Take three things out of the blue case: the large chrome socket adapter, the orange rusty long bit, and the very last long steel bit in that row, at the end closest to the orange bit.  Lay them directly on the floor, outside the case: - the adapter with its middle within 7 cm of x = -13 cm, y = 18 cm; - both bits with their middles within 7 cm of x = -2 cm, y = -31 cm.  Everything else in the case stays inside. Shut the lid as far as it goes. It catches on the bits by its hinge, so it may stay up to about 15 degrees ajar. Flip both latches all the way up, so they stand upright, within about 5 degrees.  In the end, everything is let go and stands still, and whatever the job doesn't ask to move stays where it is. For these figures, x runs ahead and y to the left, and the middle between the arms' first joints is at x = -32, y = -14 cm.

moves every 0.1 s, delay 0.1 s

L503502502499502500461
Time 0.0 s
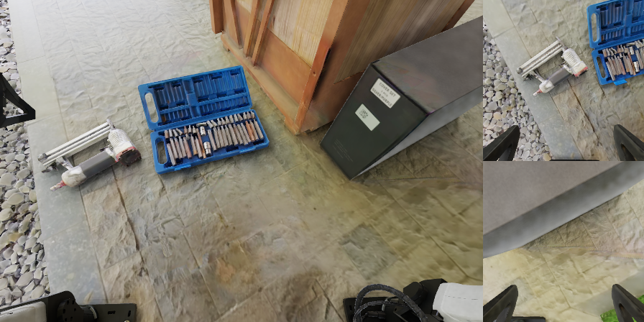C560 R618568315499589546600501502094 L409566310500588548600498503094

L506505504499504501461
L513510507498507502479
L520515511497511502500
L527519516496516503500
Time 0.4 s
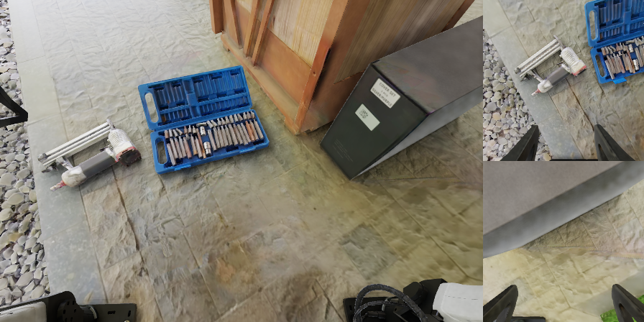C560 R618568315499589546600501502094 L411568311502589546600498500056

L529522520496518504500
L522517517498515504500
L523517517498515505500
L525518518498517505500
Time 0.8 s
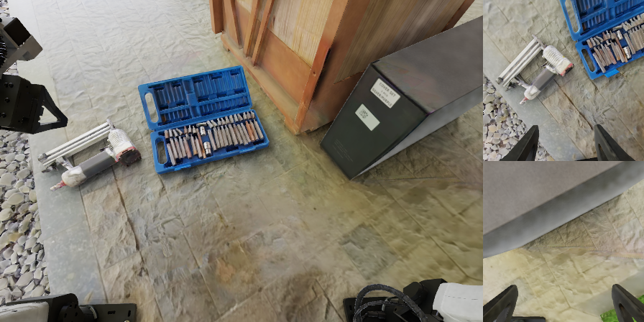C560 R618568315499589546600501502094 L420575315507591540599499484056

L525518517498517505500
L527522518497518505500
L529522519497519505500
L527519518497518505500
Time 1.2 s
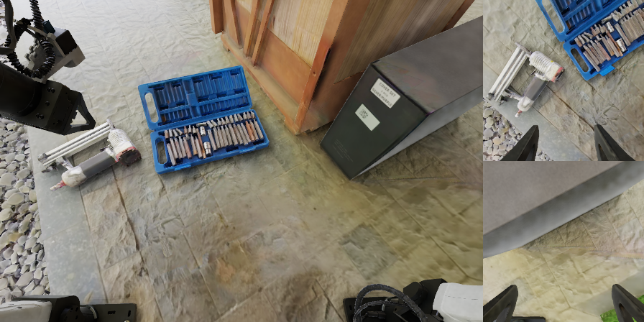C560 R618568315499589546600501502094 L428581320510593535595501468056

L528521518497518505500
L529520519497519505500
L527516517498518504500
L529516519498519504500
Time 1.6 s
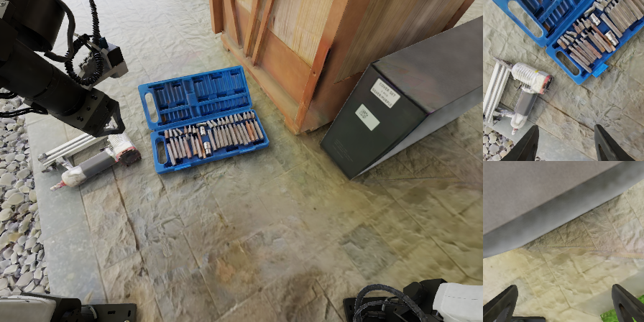C560 R618568315499589546600501502094 L437589324512596527587502452056

L530514521499520504500
L528511519500518503500
L530514519499520503500
L531516518498520504500
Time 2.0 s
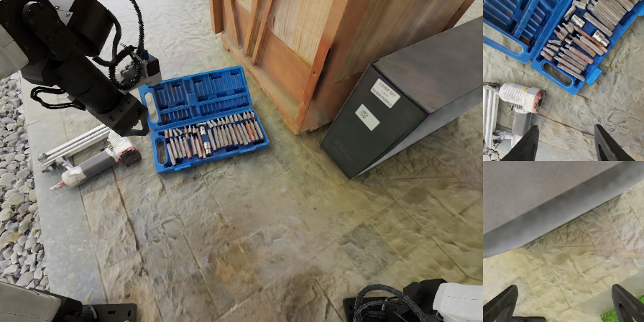C560 R618568315499589546600501502094 L446596330513597520578503437056

L530513518498519503500
L531516516497520503500
L531518515496521504500
L529516512496519504500
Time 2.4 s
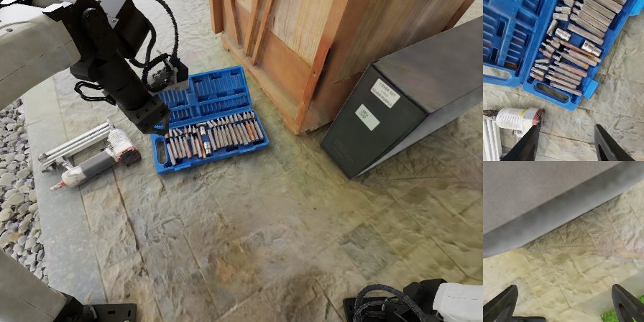C560 R618568315499589546600501502094 L454602336513598515566503425056

L530521509494519504500
L529524506493519505500
L527525505493518506500
L525530500492517507500
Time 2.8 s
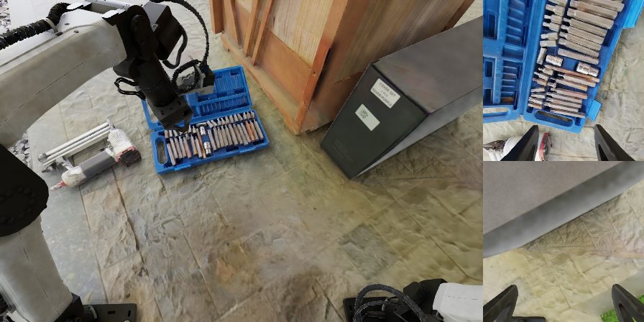C560 R618568315499589546600501502094 L464609343513598512552503414056

L522531496491516507500
L518528495492514507500
L511519494493510506500
L507516491494508506500
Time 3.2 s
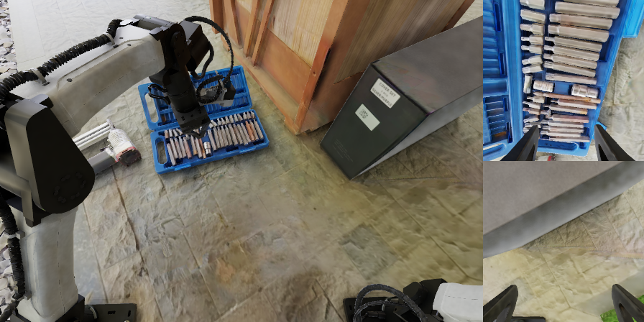C560 R618568315499589546600501502094 L472619345510599506540501408056

L505514490494506506500
L505515490494505506500
L505516490494505505500
L504515489494505505500
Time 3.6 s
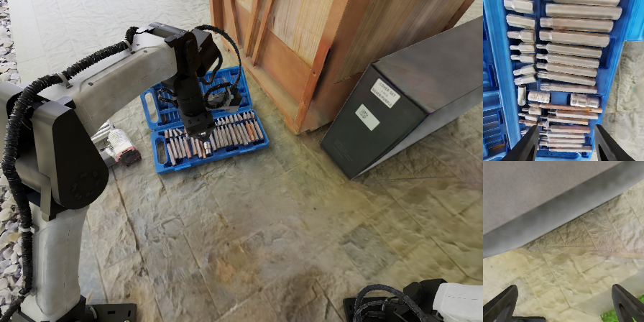C560 R618568315499589546600501502094 L474623345507600504536501407056

L502511490495504504500
L502511490495503504500
L502512490495503504500
L503515490495503505500
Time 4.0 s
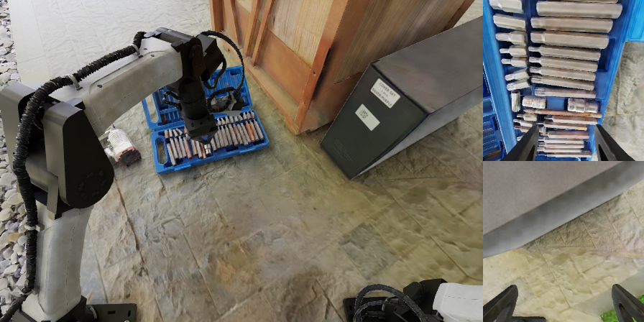C560 R618568315499589546600501502094 L475625345505600503535501406056

L503514490495503504500
L502512491495503504500
L501509492496502503500
L500508492496502503500
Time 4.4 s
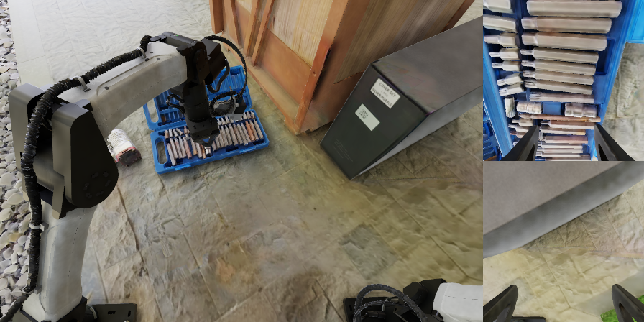C560 R618568315499589546600501502094 L476627344504600501534500406056

L500507492496502503500
L500507492496502503500
L500506493496502502500
L500504494497501502500
L499500495
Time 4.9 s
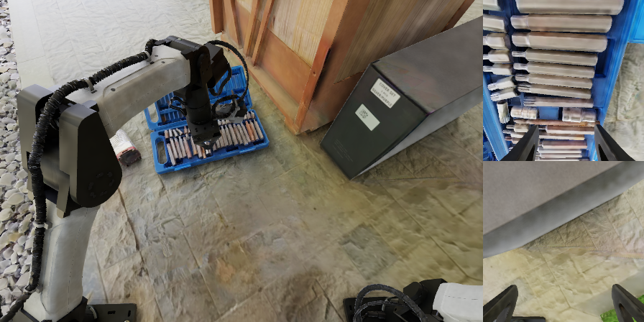C560 R618568315499589546600501502094 L476629343502600499533499406056

L499497497
L499497498
L499497500
L500498500
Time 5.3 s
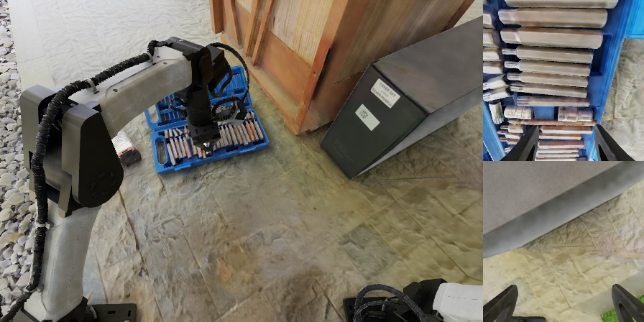C560 R618568315499589546600501502094 L476629342501600498533498406056

L500498501
L500498501
L500498501
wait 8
L503500497
L506501494500501500500
L506502493
L505505493
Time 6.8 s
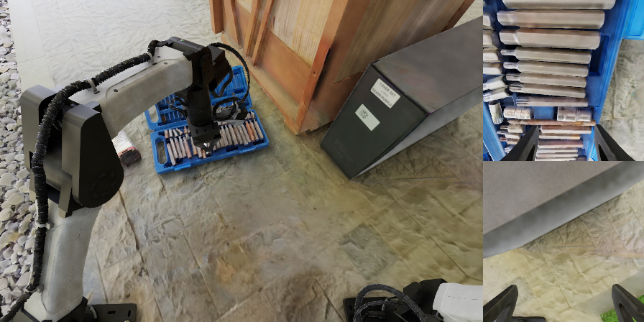C560 R618568315499589546600501502094 L477629342501600498532498405055

L503508494
L502507497
L503506501
L503506502503499498500
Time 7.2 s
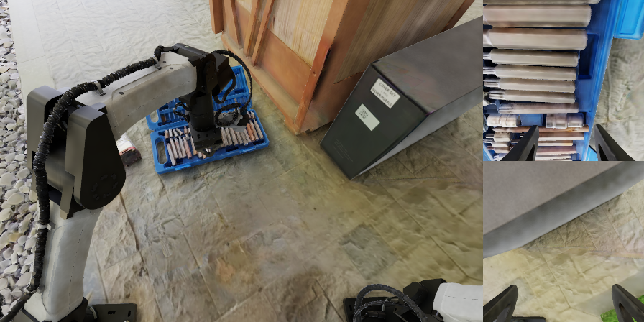C560 R618568315499589546600501502094 L477632339499600495531496405055

L503505502503499498500
L503502502503499498500
L504498503503499498500
L504497503503499498500
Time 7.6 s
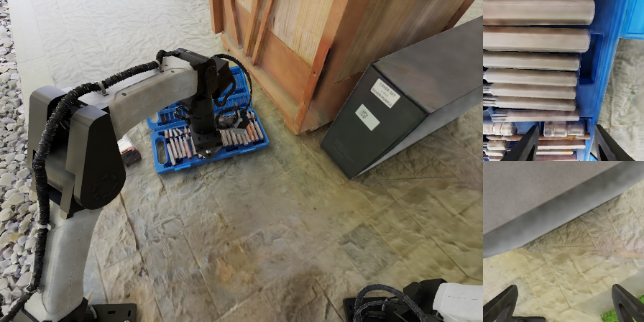C560 R618568315499589546600501502094 L477634339499600495531496405055

L503497502503499498500
L503497501
L502497501
L502497501
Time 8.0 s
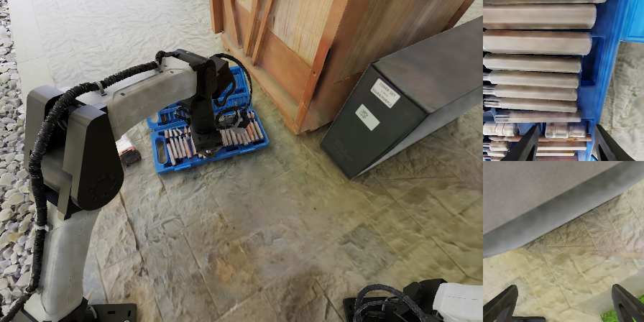C560 R618568315499589546600501502094 L477634340500600497531497405055

L501497501
L501497500
L500498500
hold
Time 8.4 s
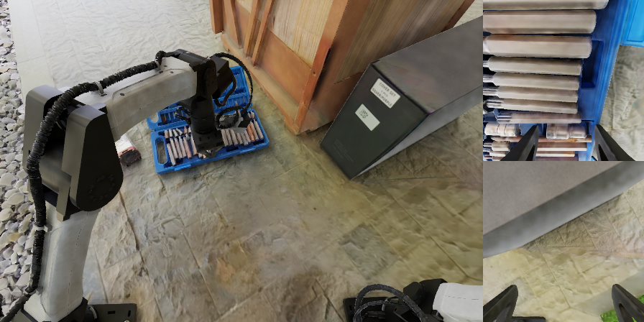C560 R618568315499589546600501502094 L478633340501600498531498405055

hold
hold
hold
L499502499499500500487
L499505498499500500487
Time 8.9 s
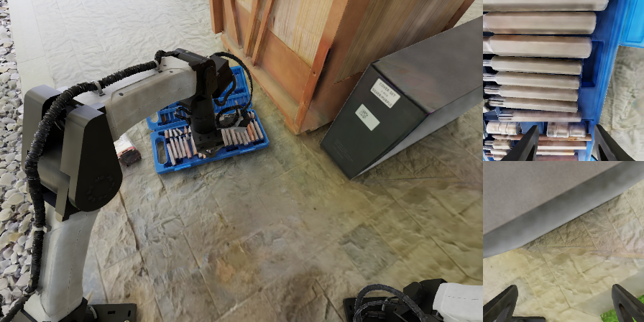C560 R618568315499589546600501502094 L478633340501600498531498405053

L499506498500500500493
L499506499
L500503501
hold
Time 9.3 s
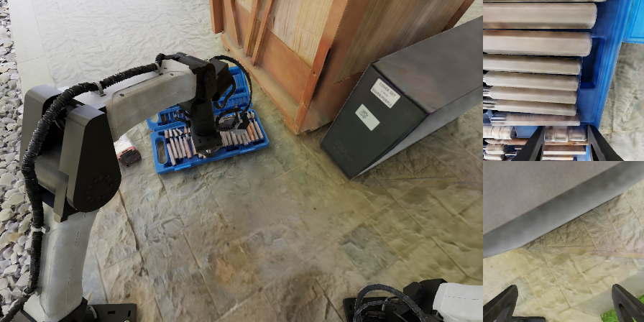C560 R618568315499589546600501502094 L477635339501600498531498405043

L500501501500500500487
L500500501500500500487
L500501500499500500491
L500501500499500500492
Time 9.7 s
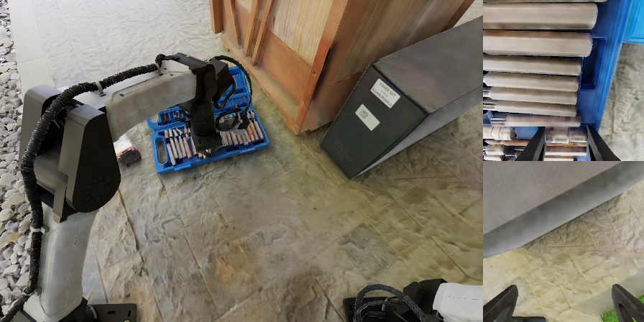C560 R618568315499589546600501502094 L477635340501600498531498405039

L500500501500500500492
L500495500
L500490501
L500484501
L500478500
L499475498
L498475496
L497481495
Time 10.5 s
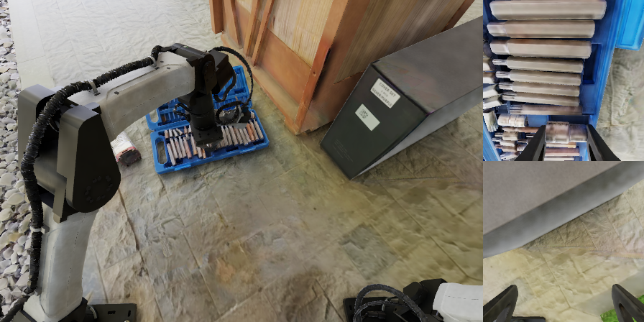C560 R618568315499589546600501502094 L478629341502600500531500405039

L497489494497500501490
L496496493496500502490
L497497494497500501490
L498497496
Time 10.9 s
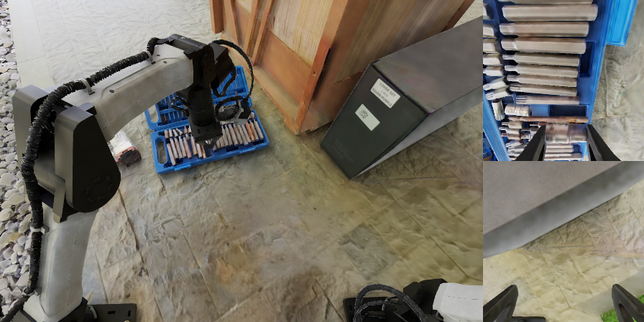C560 R618568315499589546600501502094 L478626341502600500531499405039

L498498497
L498498497
L499498498
hold
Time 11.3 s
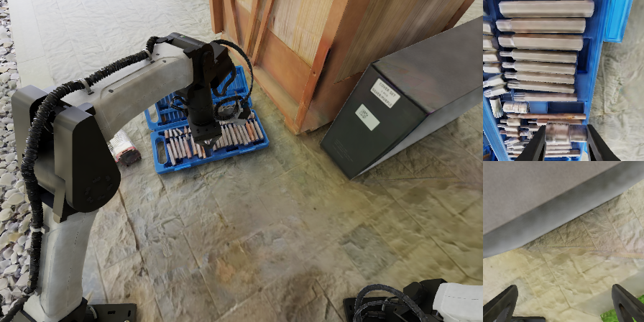C560 R618568315499589546600501502094 L478626340501600498531498405039

hold
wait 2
L497496498
L493492494
L484485486500499500490
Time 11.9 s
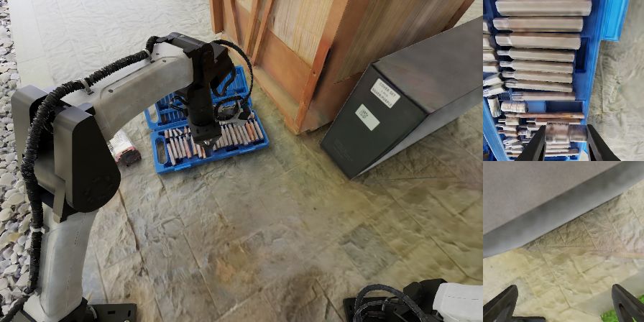C560 R618568315499589546600501502094 L478626339501600498531498405039

L475478477500498500490
L480482482
R496500499500500500460 L477485483
R491500498499500500460 L473492480501498500490
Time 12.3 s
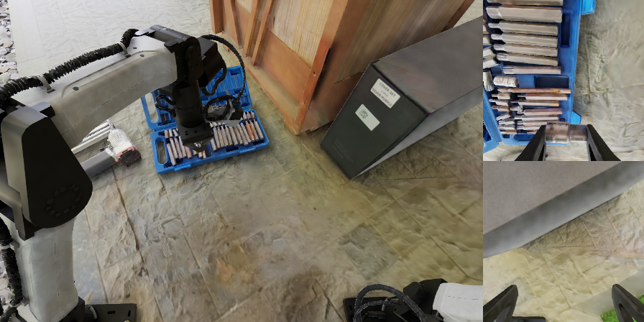C560 R618568315499589546600501502084 L473619333501600498533498405039

R488499496499500500460 L468496473499497501490
R479497493499500499460 L467496475
R471495489499501499465 L468496479504498499490
R465493486499501498484 L467501478504499499490
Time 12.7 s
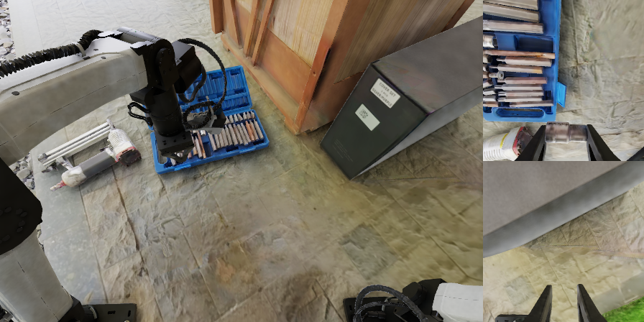C560 R615569315497590544600501503019 L463616323500600495537495407039

R475492488 L478503488503500499490
R473494486499503499500 L479504488503500499490
R468497484497503499500 L478506486503500499490
R458498482496502500500 L470507477
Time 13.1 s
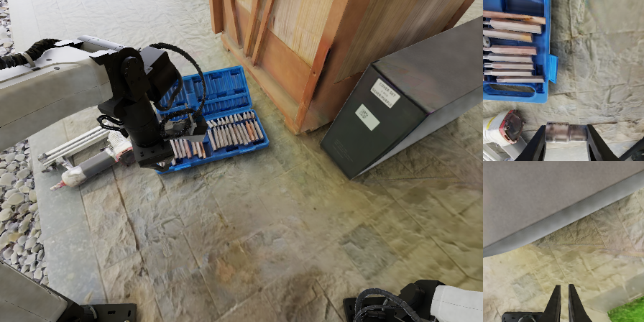C560 R606567313499590544600499505008 L454614316501600496539496408039

R467496483497503500500 L477504484
R469497480496505500500 L478503486503500499490
R467500480494506499500 L476506484503500499490
R458502478493504499500 L470508477
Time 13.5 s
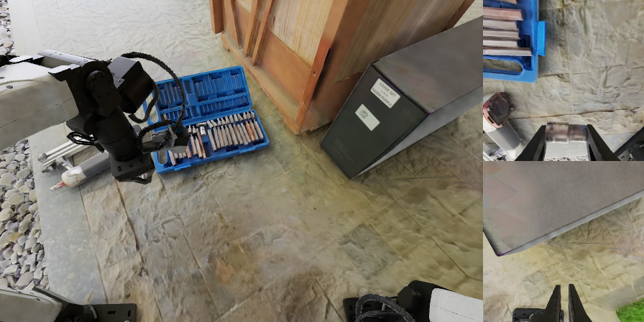C560 R594566311499590543600498507008 L446614308501600497541496409039

R469501479495505500500 L476506483
R473502479495507499500 L478505483502501500490
R472504481495508499500 L476507481
R463505482494506498500 L469509474500500500490
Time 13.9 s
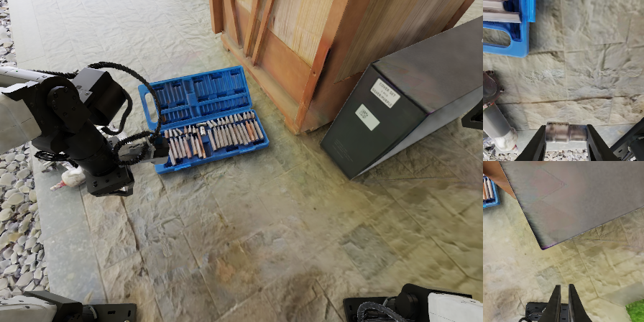C560 R580566309498592540600498510008 L438614301502600498544497410039

R474504483495507498500 L476507481
R478505485495508498500 L479511483
R476507488495508497500 L481516482499503500490
R468510489495507497500 L478521477499502501490
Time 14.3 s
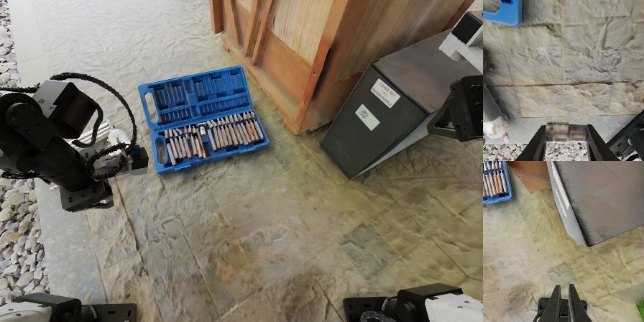C560 R568567306498593537599498511008 L430614295502600499546498411039

R477510492495507497500 L482517485
R479512496495508496500 L487520492502503500490
R477513497495508496500 L489526496502503500490
R469515498495506495500 L489533495
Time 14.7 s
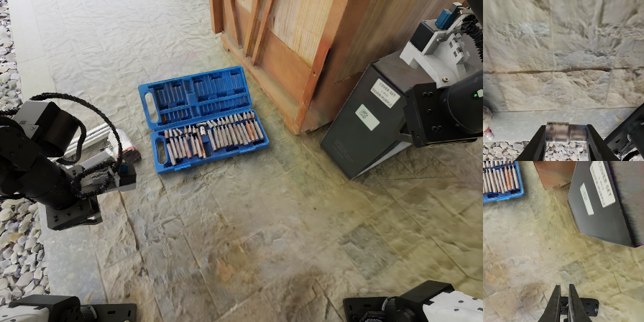C560 R556569305499594534599497511008 L425618288502600497547497412039

R478511498496506496500 L492527497
R480510501497507496500 L495523502503502500490
R477508503499506497500 L497522506503502500490
R468509504499504497500 L497525504503502500490
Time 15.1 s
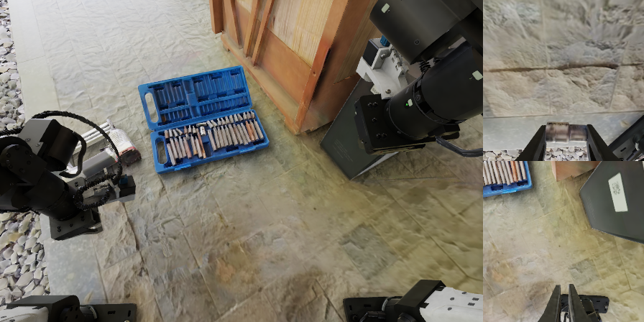C560 R545575305501596529599495511008 L423625286502600497547496412039

R475507504500504497500 L498522503
R475507508501504497500 L498520502
R473508511502504498500 L498518503
R466510514502503498500 L498519502
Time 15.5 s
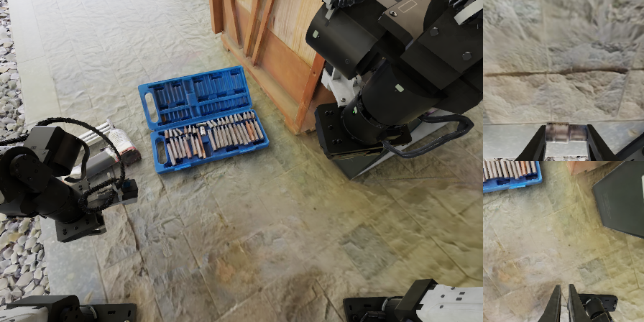C560 R535579305504597525599493512008 L423629286502600499547498412039

R473508513502503499500 L498518501
R475510517503503499500 L499518500
R475511521504502499500 L499518500
R469514525504501499500 L499519499
